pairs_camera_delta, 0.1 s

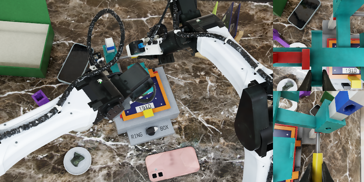R 10 -109 834, -72 18 67, -23 -97 1, 17. L -83 20 761, -16 -5 99, 96 -26 14, 18. Camera 850, 4 -40 -92

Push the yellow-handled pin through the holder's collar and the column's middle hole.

R: position x=-12 y=+8 z=-23 rotation rx=+1.0 ry=-2.7 rz=-0.5 grip=-17 | L: position x=+0 y=+0 z=+0 rotation rx=-0.1 ry=+0.0 rz=+0.1 grip=-18
